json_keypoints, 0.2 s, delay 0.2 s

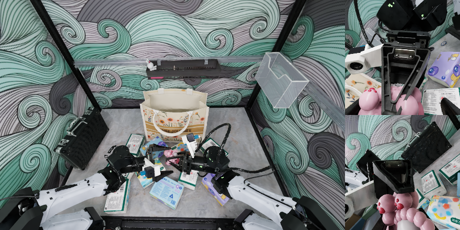R 211 -12 244, 18 98 -1, 68 -13 -72, 37. L 205 -9 238, 15 -99 -5, -72 -8 -69, 94. Camera -65 -48 802, 68 4 -73, 2 -100 -4
{"right": {"points": [189.6, -130.1, 244.9, 191.5, -8.3, 264.6, 230.4, -15.7, 223.5]}, "left": {"points": [186.5, 109.5, 243.0, 164.0, -13.5, 198.3, 245.9, -4.4, 276.8]}}

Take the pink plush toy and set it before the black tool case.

{"right": {"points": [189.4, -130.0, 245.1, 204.2, -10.7, 251.3, 217.8, -13.3, 236.9]}, "left": {"points": [192.4, 95.4, 249.5, 173.8, -29.3, 207.7, 254.1, -16.0, 287.2]}}
